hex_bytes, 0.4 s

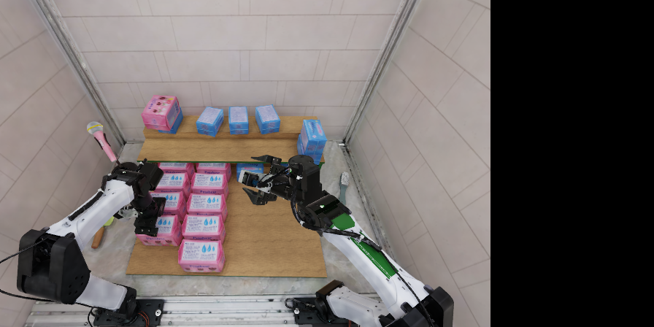R 14 547 411, -74 30 60, -28 67 -69, 92. L -311 747 350, 0 100 -2, -2 -2 -100, 81. Camera 860, -1 77 64, 100 1 0

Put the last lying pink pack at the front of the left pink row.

80080080080080080000B7EF71463EA4683D8271FE
